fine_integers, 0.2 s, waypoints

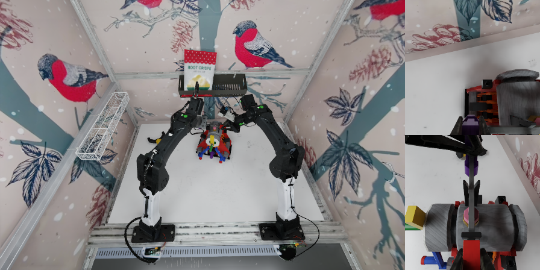R 469 -56 252, 20 73 -65, 97 -25 1, 14. L 504 75 272, 69 -18 -70, -25 -97 -1, 14. Camera -124 54 897, 64 1 -77, -1 -100 -2
46927,-5555,25177,-19522,-15201,-9024,1397,50402,7500,27188,27917,-3643,11719,1379

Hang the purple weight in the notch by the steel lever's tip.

46929,-5542,25175,-19520,-15095,-9082,53,50115,6549,27487,27836,-3688,11655,6
